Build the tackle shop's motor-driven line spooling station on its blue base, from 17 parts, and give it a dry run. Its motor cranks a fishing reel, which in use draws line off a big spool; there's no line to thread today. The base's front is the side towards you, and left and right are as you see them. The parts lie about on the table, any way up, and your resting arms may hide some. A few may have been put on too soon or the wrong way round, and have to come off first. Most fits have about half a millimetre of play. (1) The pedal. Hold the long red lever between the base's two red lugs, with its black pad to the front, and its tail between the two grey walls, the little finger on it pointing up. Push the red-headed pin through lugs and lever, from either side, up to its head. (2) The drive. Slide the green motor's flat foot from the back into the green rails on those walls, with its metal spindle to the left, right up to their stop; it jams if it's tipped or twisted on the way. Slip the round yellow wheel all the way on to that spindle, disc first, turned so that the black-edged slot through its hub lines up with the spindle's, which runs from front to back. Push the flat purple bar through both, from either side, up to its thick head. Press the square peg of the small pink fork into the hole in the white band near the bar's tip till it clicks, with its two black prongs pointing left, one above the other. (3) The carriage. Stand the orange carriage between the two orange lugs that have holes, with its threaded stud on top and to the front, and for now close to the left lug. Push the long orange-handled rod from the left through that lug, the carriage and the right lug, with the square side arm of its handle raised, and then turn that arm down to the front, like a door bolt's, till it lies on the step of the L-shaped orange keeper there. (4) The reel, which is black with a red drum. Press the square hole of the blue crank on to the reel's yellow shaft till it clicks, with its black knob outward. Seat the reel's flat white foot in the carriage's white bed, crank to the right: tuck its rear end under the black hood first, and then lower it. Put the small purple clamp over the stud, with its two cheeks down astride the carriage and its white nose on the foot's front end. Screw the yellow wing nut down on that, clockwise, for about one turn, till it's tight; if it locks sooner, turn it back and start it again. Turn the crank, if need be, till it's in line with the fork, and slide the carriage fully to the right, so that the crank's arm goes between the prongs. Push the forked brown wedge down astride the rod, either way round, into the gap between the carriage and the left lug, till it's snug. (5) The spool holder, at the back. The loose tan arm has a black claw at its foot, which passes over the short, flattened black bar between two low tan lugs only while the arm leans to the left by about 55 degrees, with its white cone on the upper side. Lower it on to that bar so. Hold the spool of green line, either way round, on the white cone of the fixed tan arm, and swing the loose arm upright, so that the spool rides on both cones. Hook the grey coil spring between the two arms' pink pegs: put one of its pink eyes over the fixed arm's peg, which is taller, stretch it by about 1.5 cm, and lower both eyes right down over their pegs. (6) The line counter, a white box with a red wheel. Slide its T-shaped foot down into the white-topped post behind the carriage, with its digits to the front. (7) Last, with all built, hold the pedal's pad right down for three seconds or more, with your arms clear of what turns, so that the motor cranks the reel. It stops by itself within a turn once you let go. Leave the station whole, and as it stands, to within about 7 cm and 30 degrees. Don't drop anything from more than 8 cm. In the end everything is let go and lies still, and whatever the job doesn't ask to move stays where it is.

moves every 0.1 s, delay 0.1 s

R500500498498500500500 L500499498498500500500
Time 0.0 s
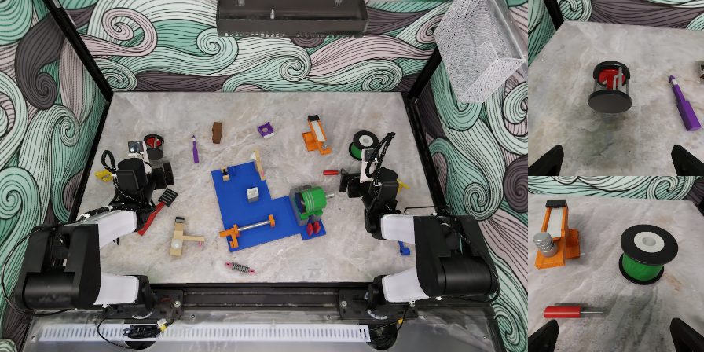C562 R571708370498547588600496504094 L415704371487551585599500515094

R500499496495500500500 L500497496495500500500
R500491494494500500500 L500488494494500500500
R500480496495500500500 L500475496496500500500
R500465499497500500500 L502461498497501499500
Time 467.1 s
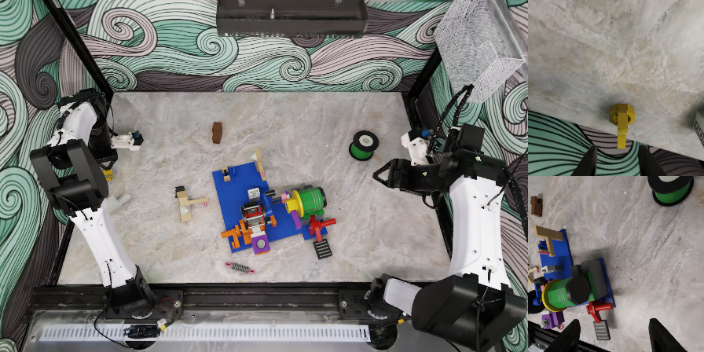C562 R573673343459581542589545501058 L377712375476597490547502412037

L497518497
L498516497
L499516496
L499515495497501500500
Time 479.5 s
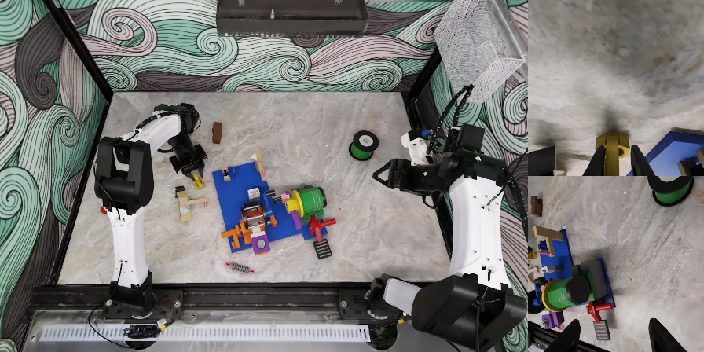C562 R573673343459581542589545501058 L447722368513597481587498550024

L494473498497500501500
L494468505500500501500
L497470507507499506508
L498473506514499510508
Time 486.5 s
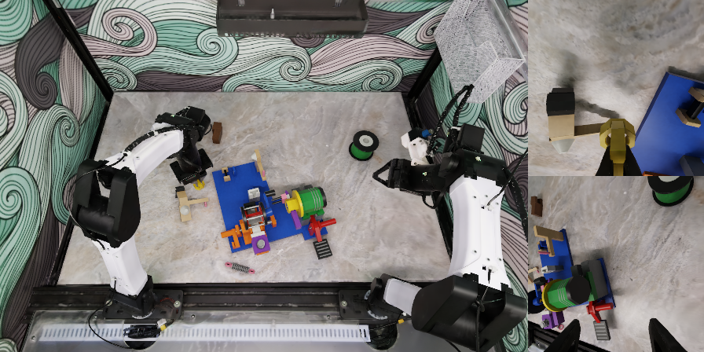C562 R573673343459581542589545501058 L453703354503600499585498553009

L514467436493490494491
L512475444493490496491
L512479450493490497491
L509487463494492498491
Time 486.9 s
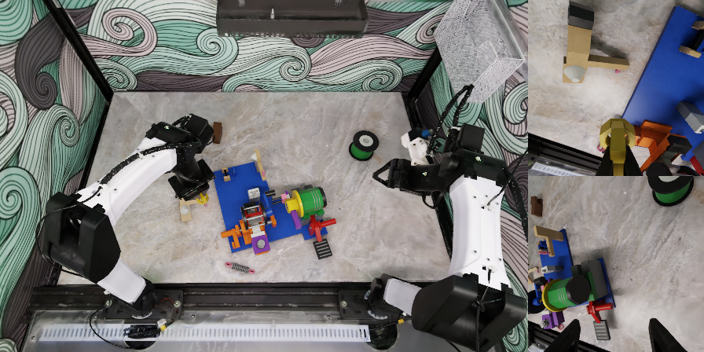C562 R573673343459581542589545501058 L458694339508600497581495558009

L511486465494493499491
L515486463495492499491
L519484459495492500491
L523481457495493500491
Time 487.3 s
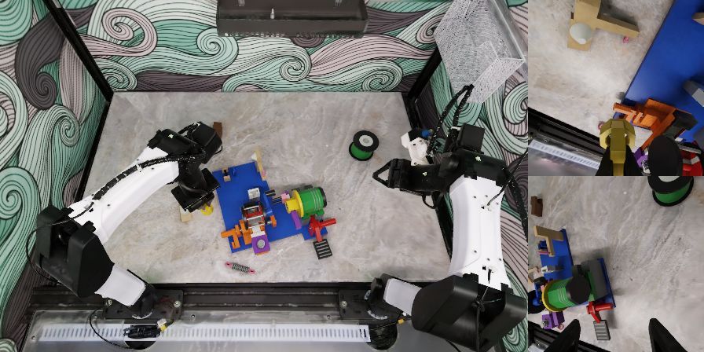C562 R573673343459581542589545501058 L464689328509599494579496561009

L524482459495492500491
L525482462495491501491
L517484474497492500491
L517484474497492500491
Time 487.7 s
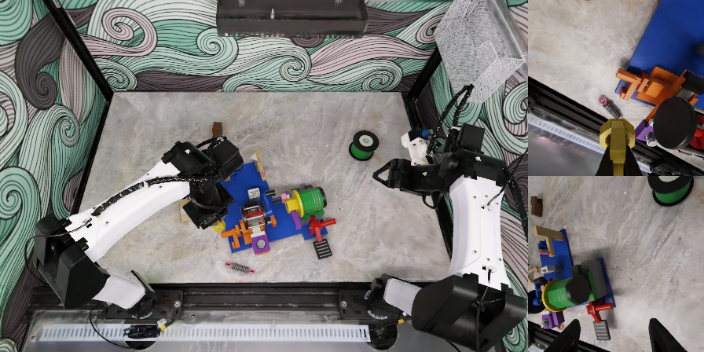C562 R573673343459581542589545501058 L473685316508599491578499563009

L518484471497493501491
L523482465497493502491
L517486473497495501491
L514489473497494502491
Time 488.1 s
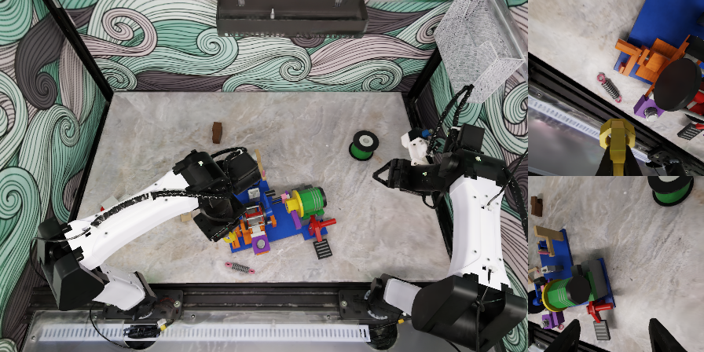C562 R573673343459581542589545501058 L479681309509599491577499564009

L515491471497494503491
L521488464497496502491
L516490473498497502491
L519498482501498503491
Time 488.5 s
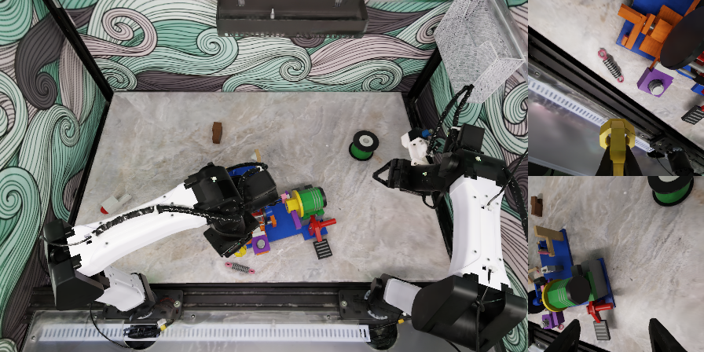C562 R573673343459581542589545501058 L487678298509599490577500564009

L526505487504501505491
L525506490505503505491
L521511506506503503491
L514514525508502501491
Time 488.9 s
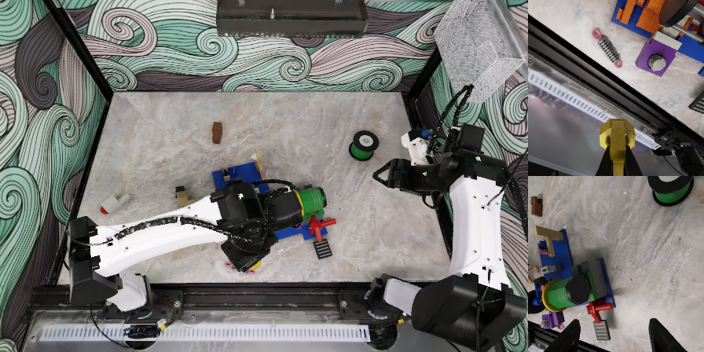C562 R573673343459581542589545501058 L495680294504600491580502560010

L512517537508502501491
L511519538508503501491
L509518534506503501491
L507511525505503500491
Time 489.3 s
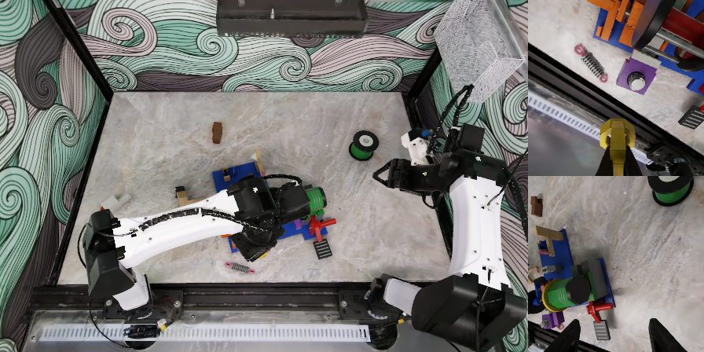C562 R573673343459581542589545501058 L497686304502600496580501560010

L505510521504502501491
L504510518504501501491
L503508515503501501491
L502508512503501500491
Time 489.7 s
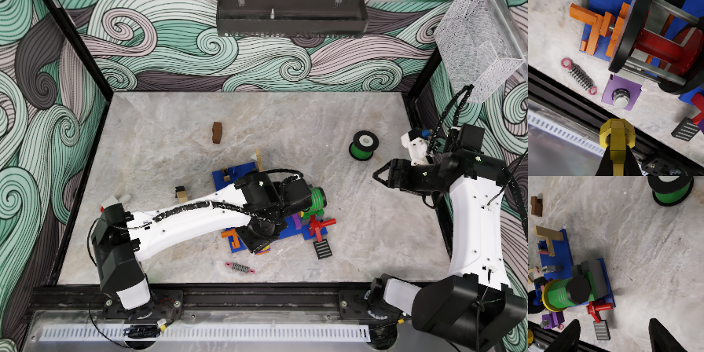C562 R573673343459581542589545501058 L499690308501600498580500560010

L501509509
L500510507
L497512505
L495513503501500503491
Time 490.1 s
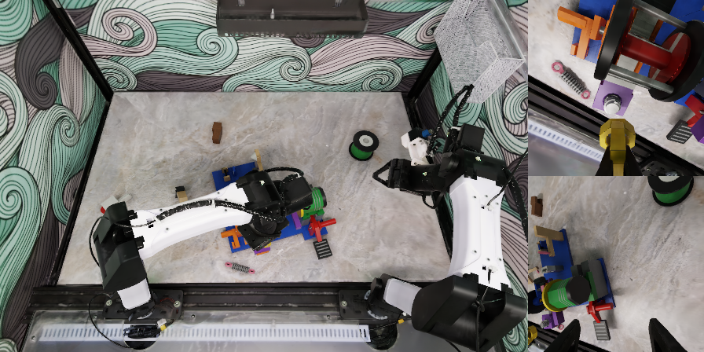C562 R573673343459581542589545501058 L500691310503600499581498559010

L494513503501500503491
L494512502501500503491
L495510502
L496507503
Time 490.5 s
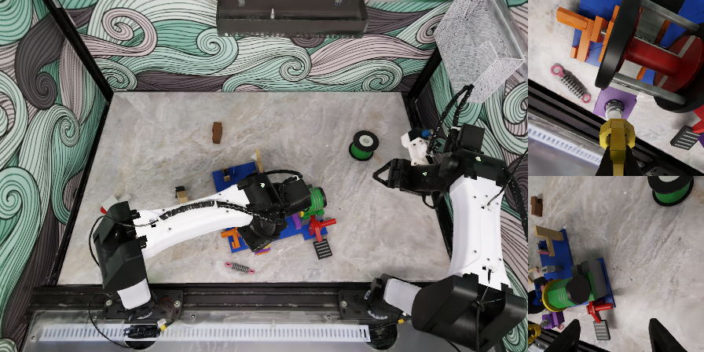C562 R573673343459581542589545501058 L499694309501600499581499559010

L496505503
L496504503
L495504502
L495504502
L496504502
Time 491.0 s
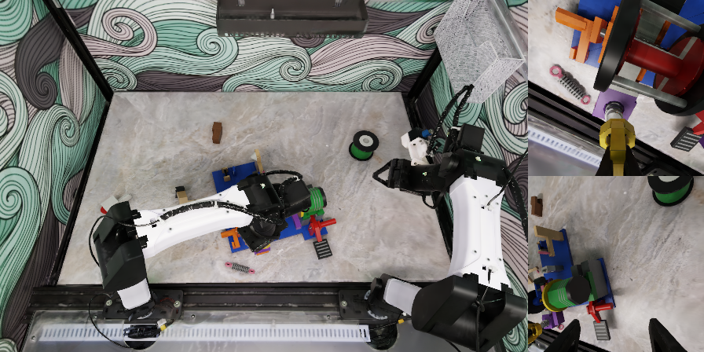C562 R573673343459581542589545501058 L499694310501600500581499559010

L497502502
L498502501
hold
hold
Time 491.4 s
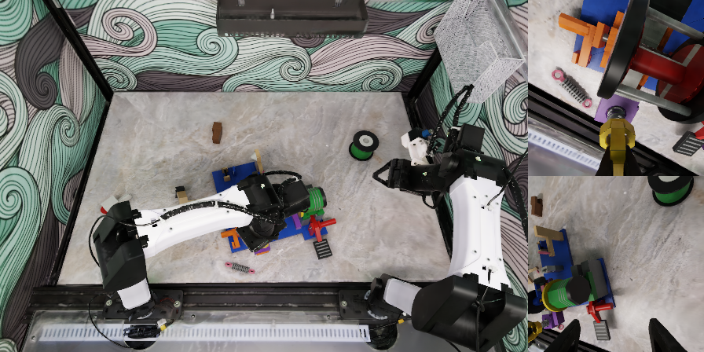C562 R573673343459581542589545501058 L498695310500600500581500559010

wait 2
L501502500
L501504501
L500506500
L499506500499500500491
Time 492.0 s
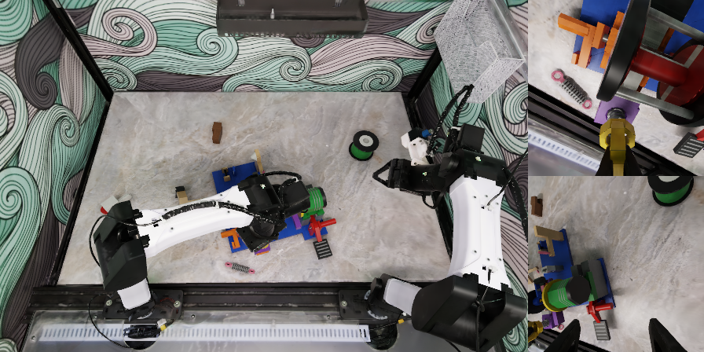C562 R573673343459581542589545501058 L498696310500600500581500559010

L499504500
hold
hold
hold
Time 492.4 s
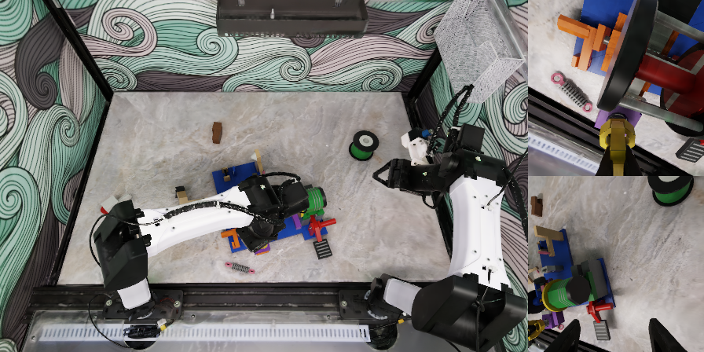C562 R573673343459581542589545501058 L497697310499600500581500559010

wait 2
L501499498
L501498498499500498491
L501498498
L501498498
L501497499
L501497499500500499491
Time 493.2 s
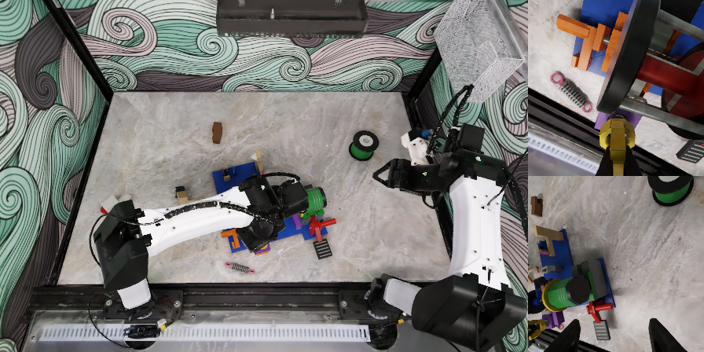C562 R573673343459581542589545501058 L497698310500600500581500559010

L500497500
L500497500
L500498500
L500498500
L500498500
L500498500
L500498500
L500498500
L500498500
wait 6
L501500499
L501501499
L501502500499500499491
L501503500
L501504500
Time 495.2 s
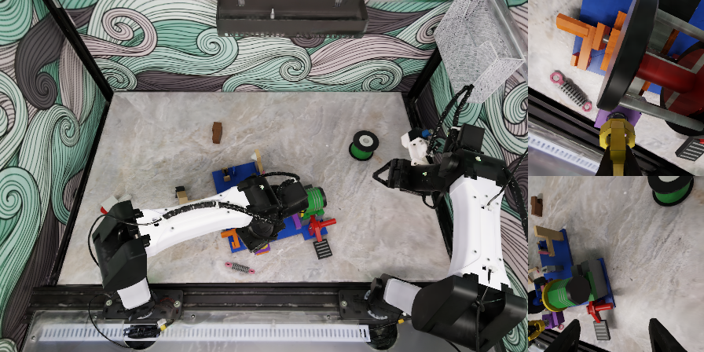C562 R573673343459581542589545501058 L497697310500600500581500559010

L501505500
L501506499
L501506499
L500506499
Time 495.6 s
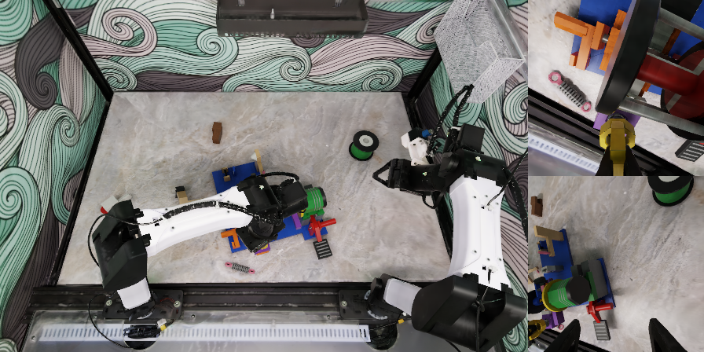C562 R573673343459581542589545501058 L498698310501600499581500559010

L501504500
L501503500
L501503500
L501503500
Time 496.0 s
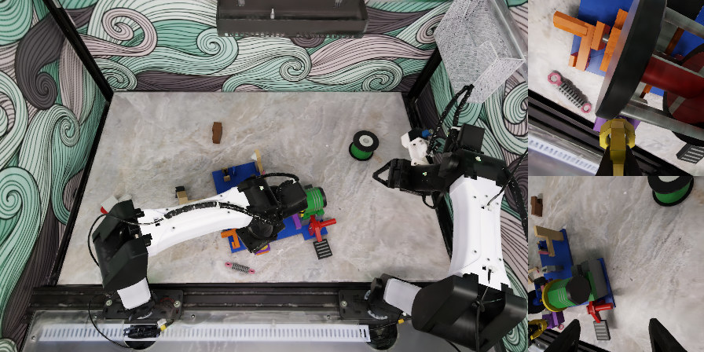C562 R573673343459581542589545501058 L498699310501600499581500559010

L500502499
L500502499
L500502499
L500502499
